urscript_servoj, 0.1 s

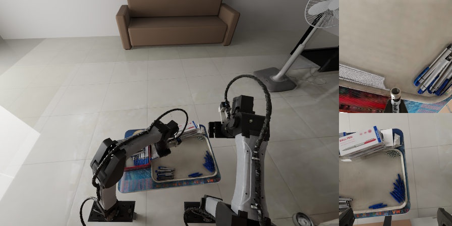R joints -13 77 98 -83 -6 -12, 275 -274 312, 48 0 -88, 1 -100 0, 93. L joints -42 111 87 -68 0 23, 264 -5 86, -2 2 -100, -91 -42 1, 8. Camera -53 -47 824, 64 0 -76, 1 -100 1
servoj([-0.2188, 1.3379, 1.7051, -1.4531, -0.1013, -0.2038]) # right
rq_move(0) # right
servoj([-0.7322, 1.9327, 1.5151, -1.1871, -0.0049, 0.4039]) # left
rq_move(232) # left

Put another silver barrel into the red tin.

servoj([-0.6570, 1.8557, 1.4428, -1.1693, -0.0105, 0.5554]) # left
rq_move(242) # left
